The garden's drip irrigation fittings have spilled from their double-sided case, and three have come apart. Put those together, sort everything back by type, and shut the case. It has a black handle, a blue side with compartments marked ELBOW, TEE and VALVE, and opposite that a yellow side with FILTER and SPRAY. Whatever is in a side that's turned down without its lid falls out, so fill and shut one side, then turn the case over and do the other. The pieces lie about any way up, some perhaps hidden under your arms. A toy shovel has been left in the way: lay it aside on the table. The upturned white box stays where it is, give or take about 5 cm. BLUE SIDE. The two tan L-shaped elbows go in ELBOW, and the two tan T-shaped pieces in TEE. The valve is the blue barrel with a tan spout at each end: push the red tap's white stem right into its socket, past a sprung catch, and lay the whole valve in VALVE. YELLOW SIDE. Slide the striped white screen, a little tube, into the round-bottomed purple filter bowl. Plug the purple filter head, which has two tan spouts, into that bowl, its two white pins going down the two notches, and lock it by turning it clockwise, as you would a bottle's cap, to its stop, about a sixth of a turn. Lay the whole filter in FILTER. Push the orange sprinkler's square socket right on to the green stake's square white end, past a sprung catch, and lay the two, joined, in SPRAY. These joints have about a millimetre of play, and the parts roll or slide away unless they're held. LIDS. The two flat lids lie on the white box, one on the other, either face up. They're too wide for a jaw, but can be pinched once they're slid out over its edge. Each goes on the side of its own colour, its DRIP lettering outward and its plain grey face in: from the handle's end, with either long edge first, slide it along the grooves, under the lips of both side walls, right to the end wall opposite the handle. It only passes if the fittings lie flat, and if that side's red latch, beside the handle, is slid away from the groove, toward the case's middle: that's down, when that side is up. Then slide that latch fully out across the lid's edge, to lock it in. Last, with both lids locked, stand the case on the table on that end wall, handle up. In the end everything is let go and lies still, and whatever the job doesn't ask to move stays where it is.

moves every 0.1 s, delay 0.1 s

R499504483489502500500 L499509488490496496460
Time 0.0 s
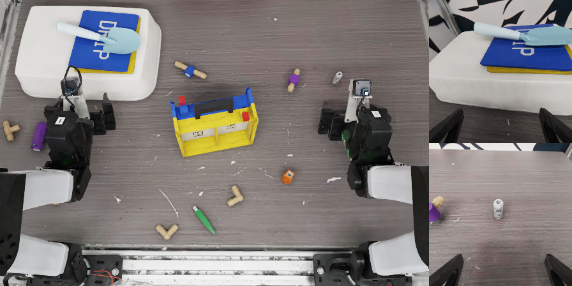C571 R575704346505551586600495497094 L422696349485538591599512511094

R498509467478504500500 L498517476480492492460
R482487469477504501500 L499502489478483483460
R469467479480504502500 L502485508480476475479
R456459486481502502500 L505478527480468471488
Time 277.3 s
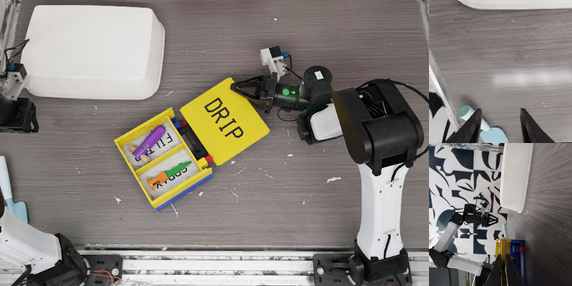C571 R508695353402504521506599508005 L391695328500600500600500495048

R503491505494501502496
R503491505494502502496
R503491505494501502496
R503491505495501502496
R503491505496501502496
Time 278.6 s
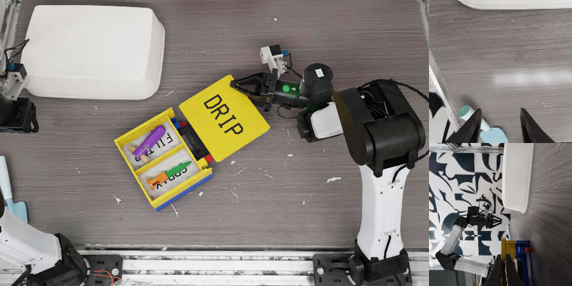C571 R507693354402503522504600502005 L391695328500600500600500495048

hold
L509486496501490499500
L517472491502480497500
L538463484508467495500
L558458480515458493500
L574466471516456489500
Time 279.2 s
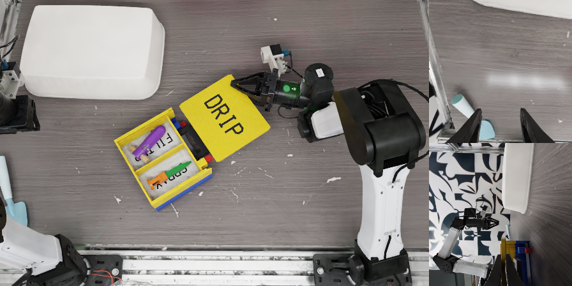C571 R508693354402503522504600503005 L397688325500600504599499513048

L578478467514456485500
L576488469510457481500
L574492470508457478500
L574493473506457474500
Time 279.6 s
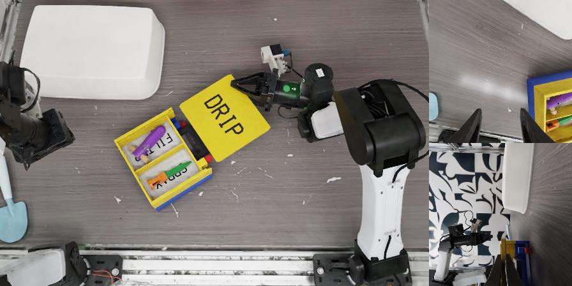C571 R508693354402503522504600503005 L422681313508598520588484545048

L573493474504458472500
L573493476500459469500
L572494478497459467500
L565497479493464468500
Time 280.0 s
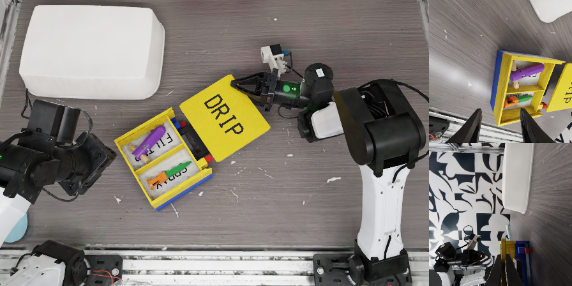C571 R508693354402503522504600503005 L447679301524593528565463567048

L559500481490469470500
L539507486492480480500
L524513488494490488500
L511509495497494494500
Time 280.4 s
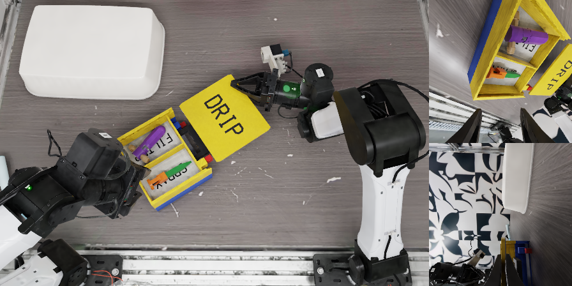C571 R508693354402503522504600503005 L463681293538588527540458581048

L506503499500496496500
L505498503501497496500
L504498502501498497500
L502499502
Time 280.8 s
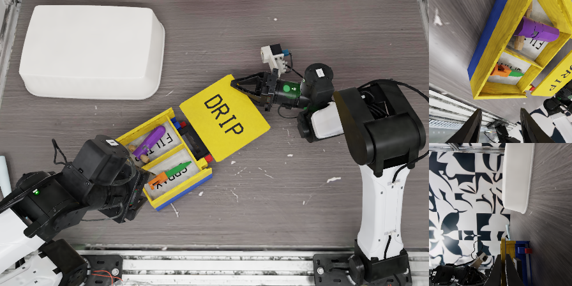C571 R508692354402503522504600504005 L465683292540588526536459584048

L502500501
hold
hold
hold
